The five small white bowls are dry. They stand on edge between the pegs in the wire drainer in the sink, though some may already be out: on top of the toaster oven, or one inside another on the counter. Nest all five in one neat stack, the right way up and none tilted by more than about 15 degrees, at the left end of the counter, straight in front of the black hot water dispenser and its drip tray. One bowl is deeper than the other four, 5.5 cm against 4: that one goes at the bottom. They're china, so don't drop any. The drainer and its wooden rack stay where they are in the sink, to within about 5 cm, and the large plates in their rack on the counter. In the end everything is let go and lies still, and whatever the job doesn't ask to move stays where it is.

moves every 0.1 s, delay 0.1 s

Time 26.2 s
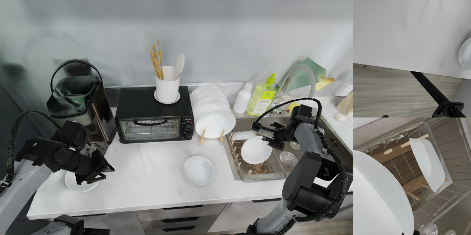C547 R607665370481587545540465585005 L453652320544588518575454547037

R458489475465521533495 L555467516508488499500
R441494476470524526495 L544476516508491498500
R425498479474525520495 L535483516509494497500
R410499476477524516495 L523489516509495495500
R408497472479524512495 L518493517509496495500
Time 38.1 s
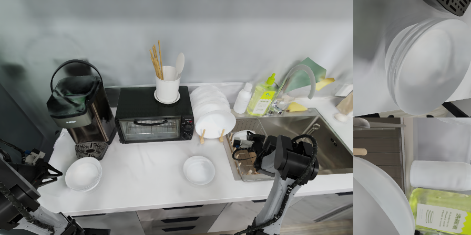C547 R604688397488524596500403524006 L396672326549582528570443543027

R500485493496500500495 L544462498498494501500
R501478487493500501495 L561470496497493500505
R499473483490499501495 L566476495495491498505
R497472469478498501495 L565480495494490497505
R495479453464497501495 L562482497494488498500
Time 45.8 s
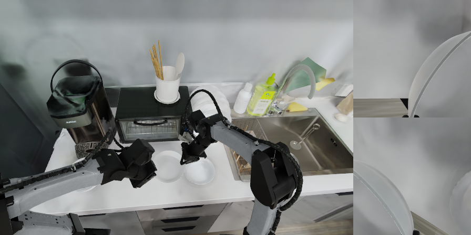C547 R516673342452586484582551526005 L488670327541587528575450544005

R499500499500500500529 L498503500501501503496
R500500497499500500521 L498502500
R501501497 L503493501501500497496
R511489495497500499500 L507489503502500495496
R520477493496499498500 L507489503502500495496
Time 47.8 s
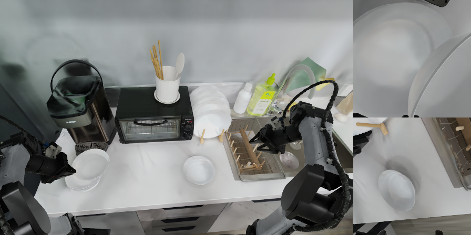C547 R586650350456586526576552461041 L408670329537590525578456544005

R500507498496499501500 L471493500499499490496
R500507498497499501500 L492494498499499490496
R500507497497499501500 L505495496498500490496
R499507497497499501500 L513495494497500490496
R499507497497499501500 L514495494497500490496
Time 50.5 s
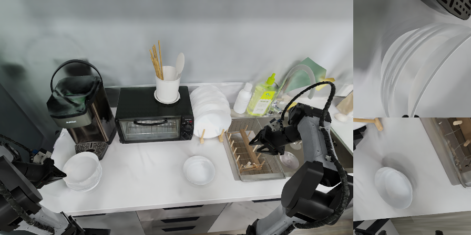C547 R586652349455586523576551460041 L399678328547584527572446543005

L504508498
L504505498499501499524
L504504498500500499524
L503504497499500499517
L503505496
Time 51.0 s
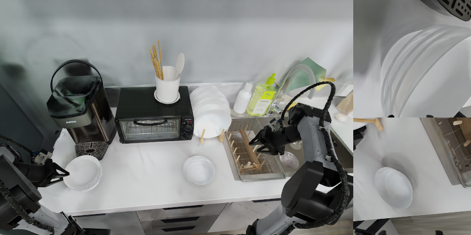C547 R586652349455586523576551460041 L399679329548583528571444543027

L502506495
L502506495
L503505495
L503505495
L499492490498502500500
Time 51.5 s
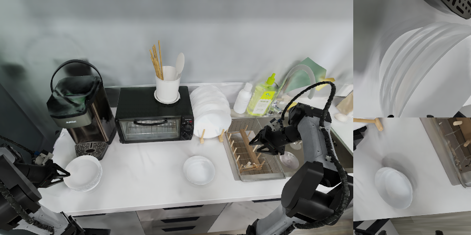C547 R586652349455586523576551460041 L400680328549583528570444543027

L495481485497503499500
L491468486499503500500
L487460490501502502500
L498456497504500504500
L509453502506497505500
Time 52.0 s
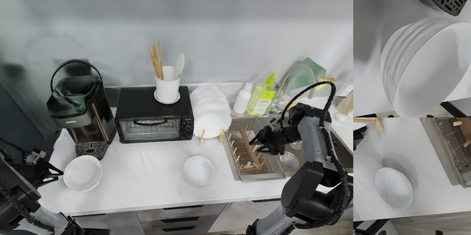C547 R586652349455586523576551460041 L397671326550582529570442543027

L535466506504494505500
L555480509501490504500
L572495509497489501500
L573502510496486499500
L569502514497484499506
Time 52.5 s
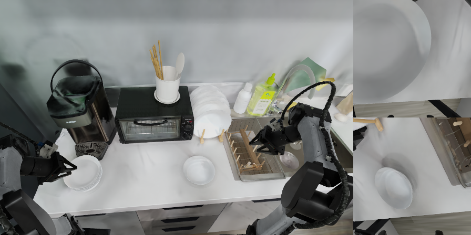C547 R586652349455586523576551460041 L417662327545584532573445540027

L567502518498481500506
L567500520500481501505
L568499524502481501500
L570498525504482500500
L573498525505483499500
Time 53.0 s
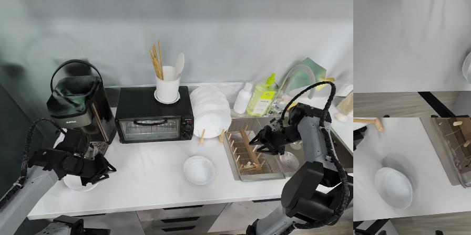C547 R586652349455586523576551460041 L452665326545586525575449542034

L576498523505485498500
L578495523505487498500
L582489524507489496506
L585486524507490495506
L580488520507492495500
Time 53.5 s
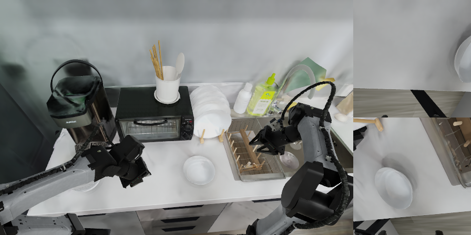C547 R586652349455586523576551460041 L484670325541589519577455545038

L574490518506493496500
L556492517507494496500
L542495518507496495500
L526500517507496496500
L520504517506496498500
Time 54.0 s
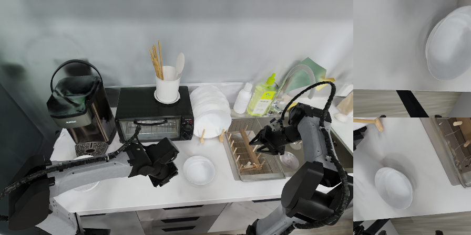C547 R586652349455586523576551460041 L507673327541589519577455545040

L515500515506496497500
L513494514507497497500
L511489513507497496500
L510489512507497496500
L510489512507497497500
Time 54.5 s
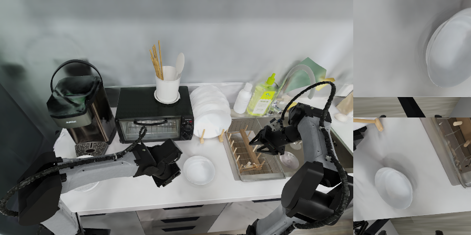C547 R586652349455586523576551460041 L508676328540590518577456546040

L509489512507497497500
L508490510506497497500
L505494507504498498500
L502498504
L501499502
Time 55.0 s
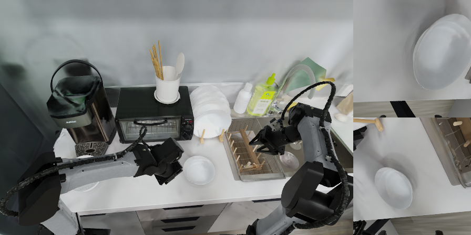C547 R586652349455586523576551460041 L511674330542587524575452545040

hold
hold
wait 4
L509509504501500498500
L519517509502500497500
L524529512501500497500
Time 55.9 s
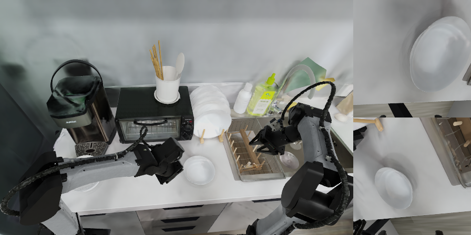C547 R586652349455586523576551460041 L512674332542587526575451545040

L525534512
L520530511
L517524509501500498500
L515518508
L514518507
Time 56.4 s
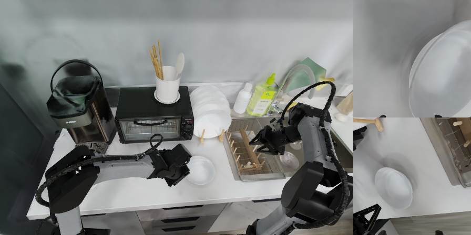C547 R586652349455586523576551460041 L519688335542587525575451545040

L513517507
L512517507
L508511504500500499500
L504506502
L501501501500500500460
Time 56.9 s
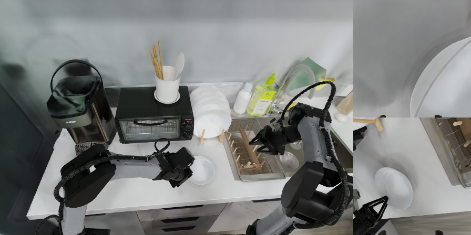C547 R586652349455586523576551460041 L522696337542587525575452545040

L501499500500500500460
L501500500500500500483
L500500500500500500495
L499501499500500501495
L498501499499500501495
L495490497498500503495
L491479495497500504495
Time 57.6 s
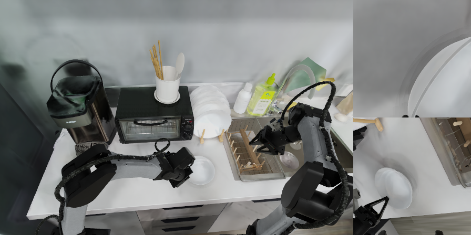C547 R586652349455586523576551460042 L522696337541588525575452545005

L483466495498501503495
L476454495500502500495
L457445495501503498495
L443443496502504495495
L427451495501504497495
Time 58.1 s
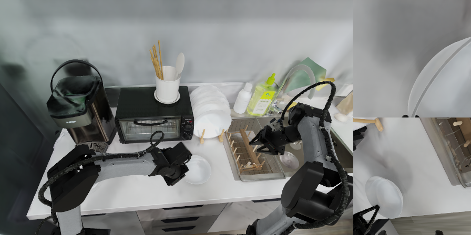C547 R586652349455586523576551460042 L514685335538590522577456546005

L422460492499505499495
L424465488499507499495
L426468485498508499495
L426475484499509498495
L427481483500511497495
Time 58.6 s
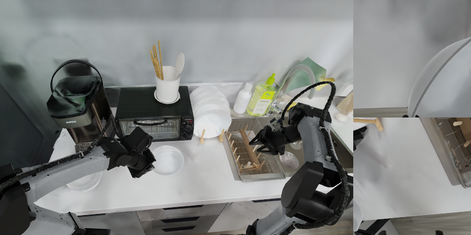C547 R586652349455586523576551460042 L483669335539589523576455547005

L427490482500512497495
L429495480501514496495
L431497480501515495495
L434497479502516495495
L437497481503516495495
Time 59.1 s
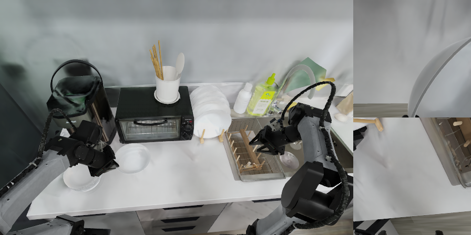C547 R586652349455586523576551460042 L448666333539589523576455547005

L439496482505516495495
L438494486505515494495
L437492491506514495495
L440491494506512495495
L444491494506509495495
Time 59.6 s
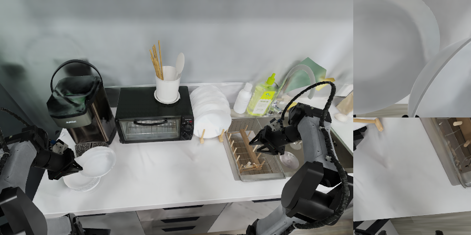C547 R586652349455586523576551460042 L414667331539590521576456547005

L458492496505505494495
L468492498504500494495
L489492498503501494495
L503492497502501494495
L511492496502502494495
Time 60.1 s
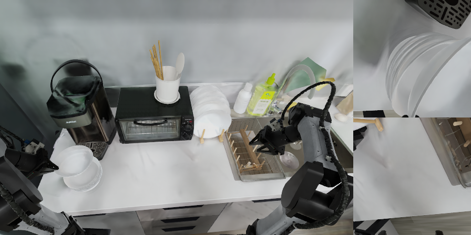C547 R586652349455586523576551460042 L394667331539589524576454546005

L512492495501501494495
L511492496501501494495
L511492496501500494495
L509493498502500495495
L507494500502499496495
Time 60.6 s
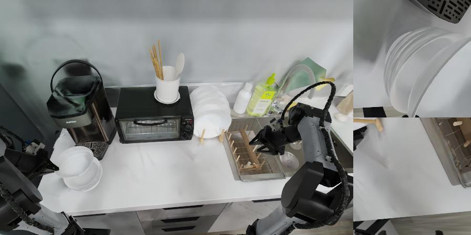C547 R586652349455586523576551460042 L396667330542588522576453545005

L505495501503499497495
L503496501
L502497501
L501498500
hold
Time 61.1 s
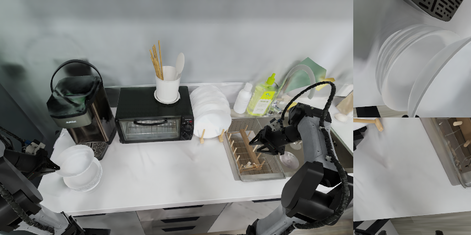C547 R586652349455586523576551460042 L397665330544586525574449545005

hold
hold
hold
L503511498503501499495
L506520497506502497495
L505528497505501497495
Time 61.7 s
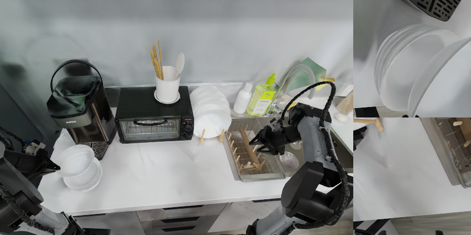C547 R586652349455586523576551460042 L398666329545585526573448544005

L500529500503500500495
L497524504
L497521504502500501495
L498514502501500500495
L500509501499500499495
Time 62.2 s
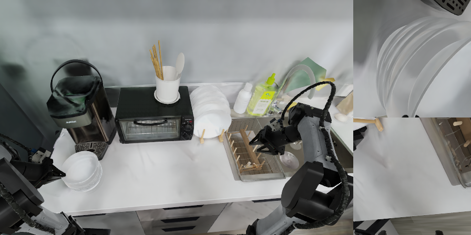C547 R586652349455586523576551460042 L400675327547584527572446543005

L500506501499500499523
L500506500499500498523
L500506500499500499517
L499507499
L499507498
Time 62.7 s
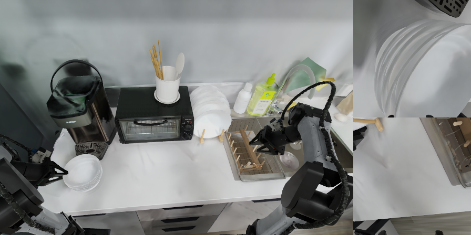C547 R586652349455586523576551460042 L400675328548583529571444542027

L499507498
L500507498
L500505497498501500500
L497493493497502499500
L494482488497503499500
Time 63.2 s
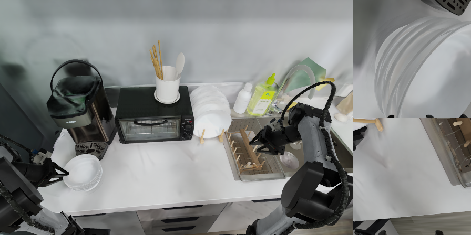C547 R586652349455586523576551460042 L401676328549583528571444543027

L489471488500502501500
L486465489504502503500
L491457493514503508510
L495450497523503514510
L499450497525501516510
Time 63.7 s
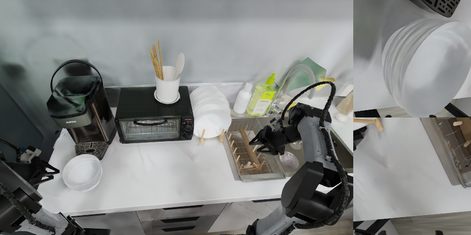C547 R586652349455586523576551460042 L395667325546582534572443539034

L499453498522500516506
L499469499514500510500
L500482501507501505500
L501490501504501502500
L500492501503501502500
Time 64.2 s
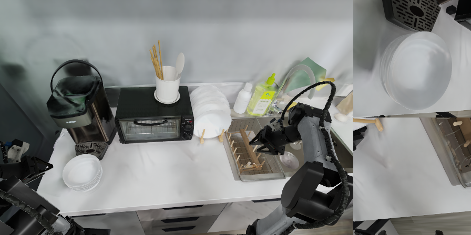C547 R586652349455586523576551460042 L395655324534579550580447529041

L499492501502501502500
L499493501
L499493501
L500496500
L500497500
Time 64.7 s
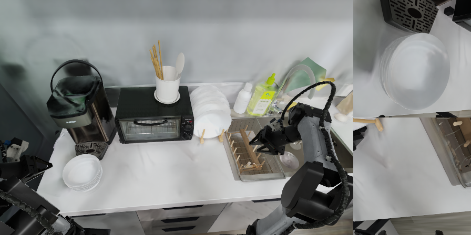C547 R586652349455586523576551460042 L395654324534579551581448527041

hold
hold
hold
hold
hold
